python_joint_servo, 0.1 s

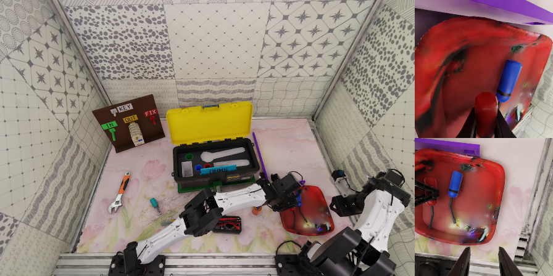R joints -48 67 57 -70 -13 -58, 167 -431 140, 26 4 -96, 17 -99 0, 34. L joints -68 152 133 -34 9 -78, 216 -304 29, 7 -61 -79, 10 -79 61, 19. Camera -107 29 895, 62 2 -78, 0 -100 -2
right.servo_j([-0.845, 1.177, 0.987, -1.226, -0.228, -1.005])
right.gripper.move(0.034)
left.servo_j([-1.192, 2.648, 2.313, -0.601, 0.148, -1.356])
left.gripper.move(0.019)

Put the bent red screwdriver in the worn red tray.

left.servo_j([-1.184, 2.686, 2.350, -0.577, 0.169, -1.330])
left.gripper.move(0.000)
